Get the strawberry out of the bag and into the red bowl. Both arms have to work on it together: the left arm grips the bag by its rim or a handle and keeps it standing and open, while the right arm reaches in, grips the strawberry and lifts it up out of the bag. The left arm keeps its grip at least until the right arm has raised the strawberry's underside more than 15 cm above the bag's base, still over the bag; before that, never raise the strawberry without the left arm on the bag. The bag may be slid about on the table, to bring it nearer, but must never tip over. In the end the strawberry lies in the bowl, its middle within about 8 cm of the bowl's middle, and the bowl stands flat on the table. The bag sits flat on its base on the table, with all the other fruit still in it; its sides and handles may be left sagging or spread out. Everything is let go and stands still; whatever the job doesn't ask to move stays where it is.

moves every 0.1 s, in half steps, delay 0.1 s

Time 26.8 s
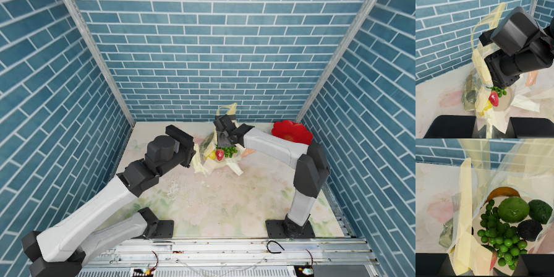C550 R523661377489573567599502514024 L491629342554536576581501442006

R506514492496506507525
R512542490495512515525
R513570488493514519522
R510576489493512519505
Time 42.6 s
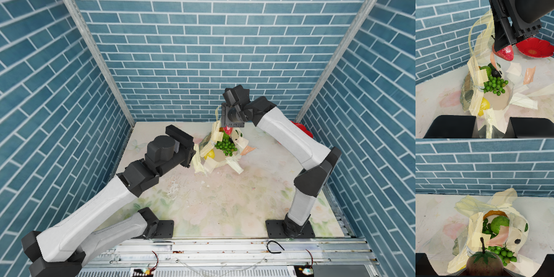C550 R527627378488569572599509509044 L491629342554536576581501442006

R497504485496496498490
R497504485496496498490
R497504485496496498490
R496504487496496498490
R497504487496496498490
R498504486
R498504486496496498490
R526506480496498498490
R557508473496502495490
R581504465497504496490
R566476475505504503490
R566458480510504507490
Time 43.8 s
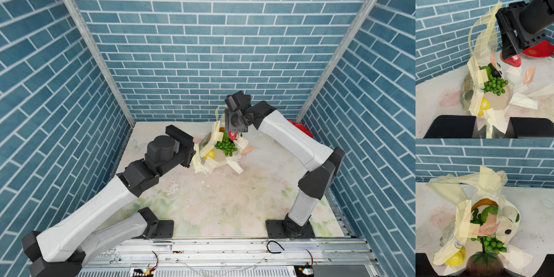C550 R535634375494574567600503506044 L491629342554536576581501442006

R565458482512502508490
R580474480508504506490
R588486486506506505490
R581488494507504508490
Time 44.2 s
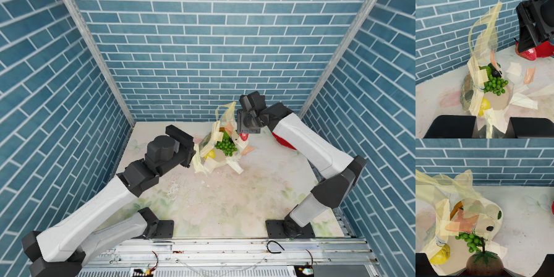C550 R548632373499573569600501501044 L491629342554536576581501442006

R574490500507502508490
R568494508509502509490
R566496516509502509490
R564498519509500509490
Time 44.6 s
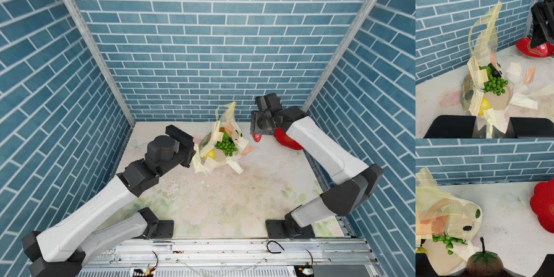C550 R564634374505574568600500493044 L491629342554536576581501442006

R537490515509496509490
R537490515509496509490
R542492515511498510490
R558498518509500509490
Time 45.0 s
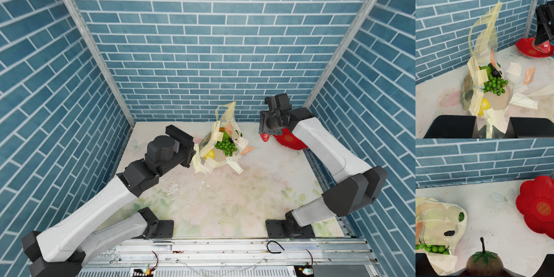C550 R574638377508574566599499488044 L491629342554536576581501442006

R546494512510500507490
R541490516512498508490
R542494519512496506490
R556498522510498507490
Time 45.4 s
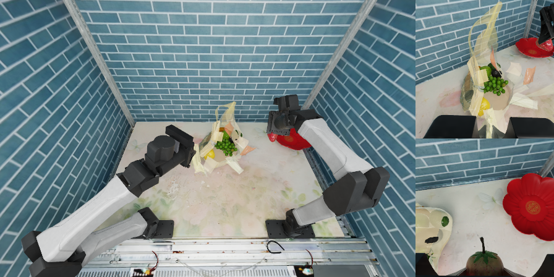C550 R585641379512575565599499483044 L491629342554536576581501442006

R545494518511500505490
R543496522511498505490
R542506524509498505490
R555516528506498505490
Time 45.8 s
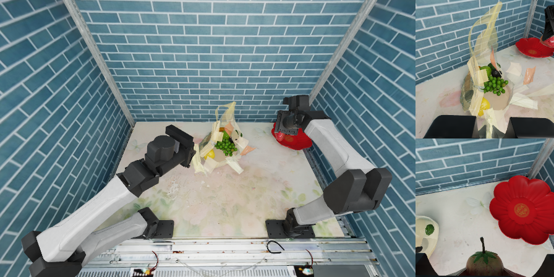C550 R596641381515574566598500478044 L491629342554536576581501442006

R545514523
R545522525503498504490
R545522527503498504490
R558526532503500504490
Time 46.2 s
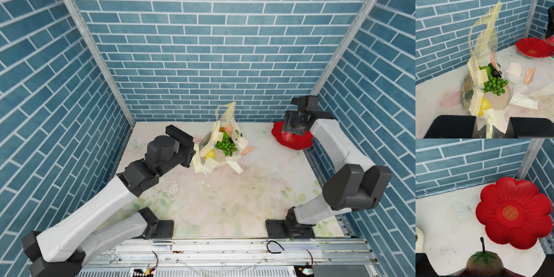C550 R607644384518574565596499474044 L491629342554536576581501442006

R545518525
R545514530505500503490
R546508537508498502490
R559510543510500503490
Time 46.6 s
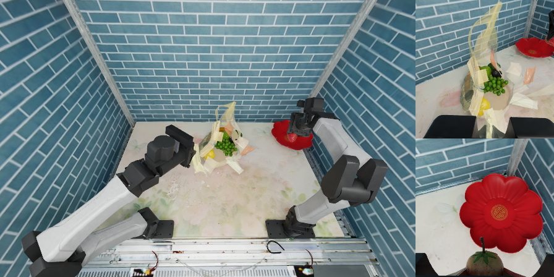C550 R617650385521576561595498469044 L491629342554536576581501442006

R568518552510502503490
R565516562513500502490
R550512568515496501490
R538516575515494501490
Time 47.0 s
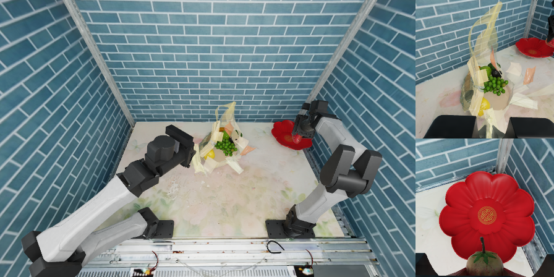C550 R628658389524578558593498464044 L491629342554536576581501442006

R532520582515494501490
R531526585518494500490
R530532587518492500490
R530534583515492501490
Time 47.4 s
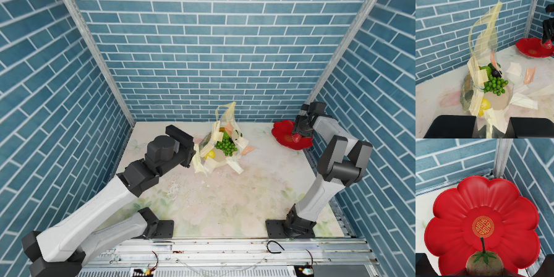C550 R634666398524578558593498464044 L491629342554536576581501442006

R529530584515494501490
R524528580518494500490
R518526570518494500490
R514520561516494499490
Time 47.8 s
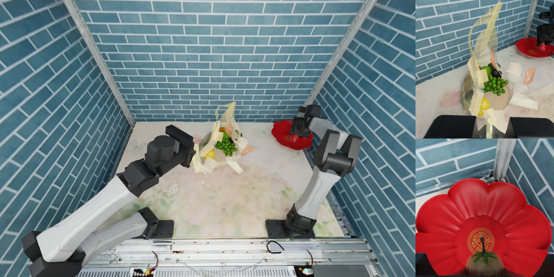C550 R638677406524578558593498464044 L491629342554536576581501442006

R513510554515494501490
R509502547515494501490
R508498542515494501490
R506498537515494501490
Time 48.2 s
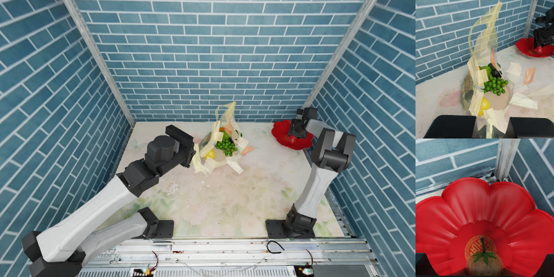C550 R640683410524578558593498465044 L491629342554536576581501442006

R504498536513494500490
R503498533513494500490
R502500530513494502490
R501502530513496502490
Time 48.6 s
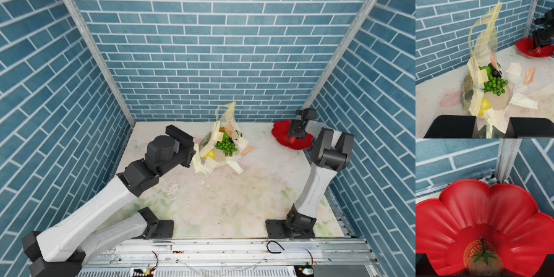C550 R641685411524577559594498465044 L491629342554536576581501442006

R502504528511496501490
R499500524510496503490
R499498520508496502490
R499494520508496502490
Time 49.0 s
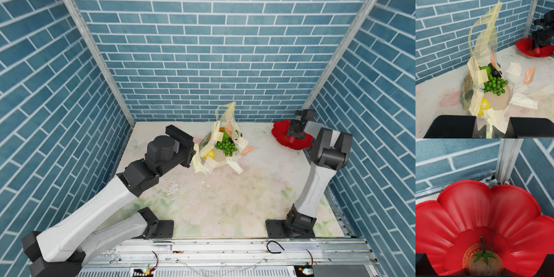C550 R641687413524576560594498465044 L491629342554536576581501442006

R499490520510496503490
R499492520510496503490
R499492520510496503490
R498492517508496502490
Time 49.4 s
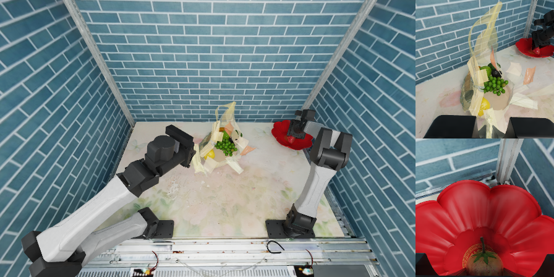C550 R641687413524576561594498465044 L491629342554536576581501442006

R498492517508496502490
R498492517507496504490
R498492517507496504490
R496492516507496504490
R498492517507496504490
R496492516507496504490
R498492517508496502490
R498492517508496502490
R498492517507496504490
R498492517507496504490
R496492516507496504490
R496492516507496504490
R498492517508496502490
R498492517508496502490
R498492517508496502490
R498492517507496504490
R496492516507496504490
R497492514507496504490
R499492515508496502490
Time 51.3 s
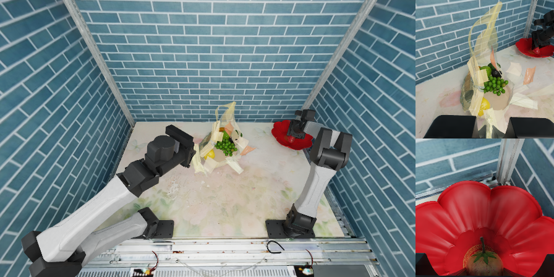C550 R641687413524576561594499465044 L491629342554536576581501442006

R499492515508496502490
R500492513506496501490
R498494513505496503490
R499494511505496503490
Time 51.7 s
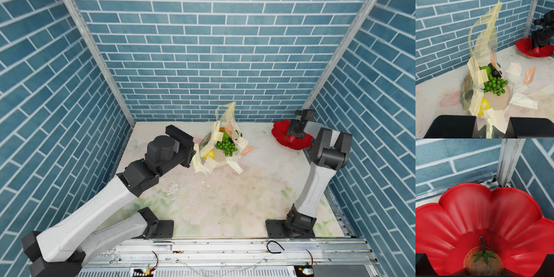C550 R641686414524575562594499465044 L491629342554536576581501442006

R497494510505496503490
R499494511505496503522 L500500500500500500531
R499494511505496503522 L500500500500500500531
R499494511505496503520 L500500500500500500527
R499494511505496503500 L500500500500500500505
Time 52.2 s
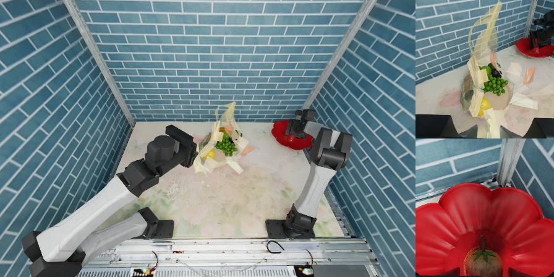C550 R641686414524575562594499465066 L491629342554536576581501442035

R497494510
R497494510
R497494510
R498494508
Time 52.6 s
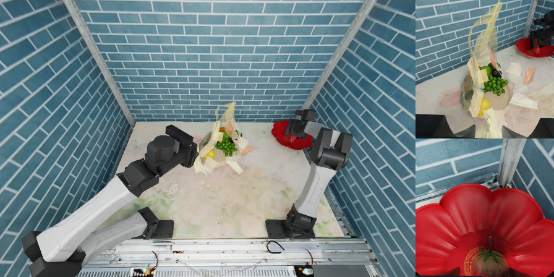C550 R641686414523575562594500466065 L491629342554536576581501442037

R495472497 L483488476
R491448487 L467478454
R489440481 L464476448
R484416469 L458468445
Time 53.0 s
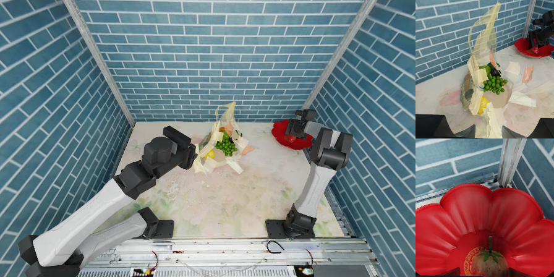C550 R641686414523575562594500466065 L489627339555535576581501441037

R482394460 L458468450
R481390454 L459472452495494504500
R482408457 L464480461494494504500
R478410446 L465472467494494504500
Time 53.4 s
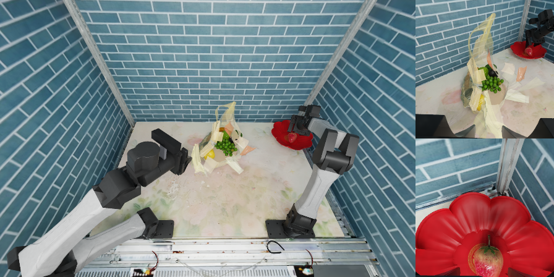C550 R640674412523573565594500466065 L484621331557533575580501439037

R475408435494498504500 L465460471494494504500
R476426441494498504500 L473466477495494504500
R482438457 L480480486496494503500
R487456473 L486506493495494506500
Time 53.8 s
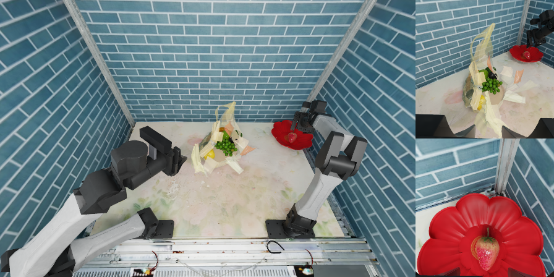C550 R638665406523573564594500466065 L481613327557531576580500440037

R489472477 L487516495494494508500
R489472481 L490512497495496504500
R490470484 L492508498
R492470485 L494506499
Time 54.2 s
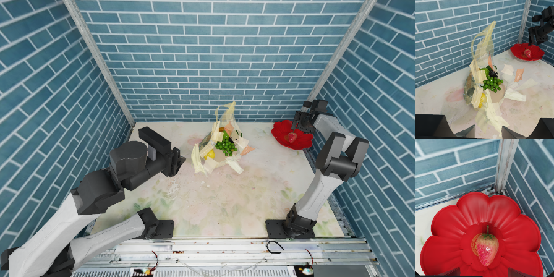C550 R638665405523574563594500466065 L480613326556533576580500441037

R492470485 L494506499
R492470485 L494506499
R491470487 L494506499
R491470487 L494506499
R492470485 L494506499
R492468485 L494504499
R491470487 L496502500
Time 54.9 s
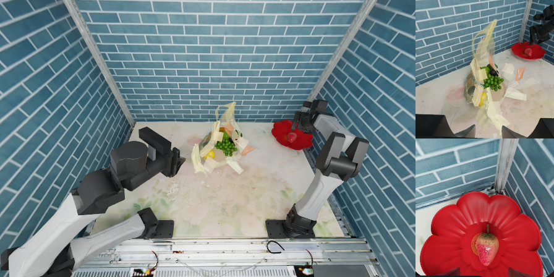C550 R638665405523574563594500466065 L480614326555534576581500441037

R492470485
R492470485
R491470487
R492470485
R492470485
R492470485
R492470485
R492470485
R493470487
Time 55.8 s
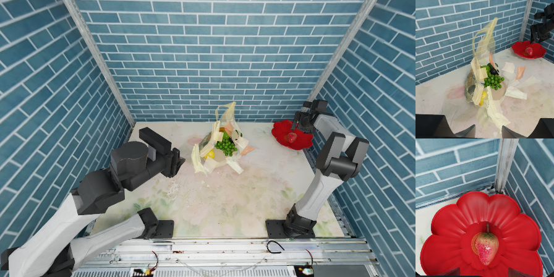C550 R638664405523575563594500466065 L480615326555535576581500441037

R494474490
R496486495
R497500496
R497506496
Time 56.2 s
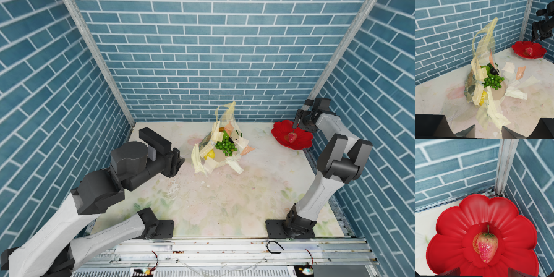C550 R637660404523573564594500467065 L479615326555535576581500441037

R497504496
R499504497
R499504497
R498504499
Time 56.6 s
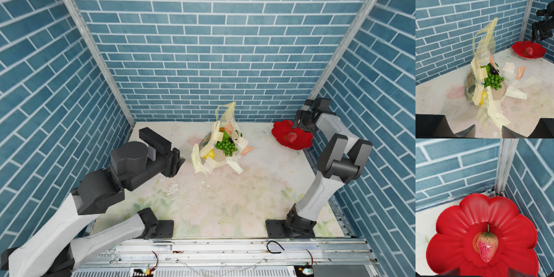C550 R637660404522573564594500467065 L479615326555535576581500441037

R498504499
R498504499
R498504499
R498504499
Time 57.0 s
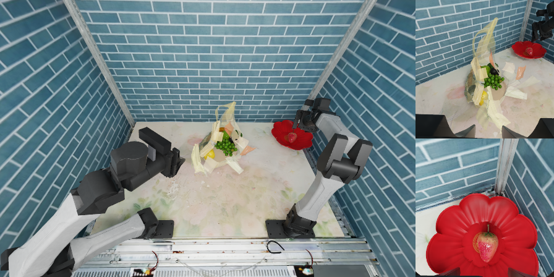C550 R637660404522573564594500467065 L479615326555535576581500441037

R498504499
hold
hold
hold
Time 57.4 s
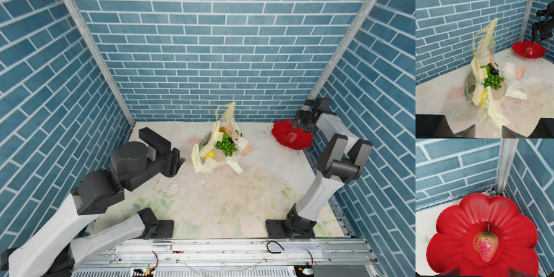C550 R637660403522574564594500467065 L479614326555535576581500441037

done
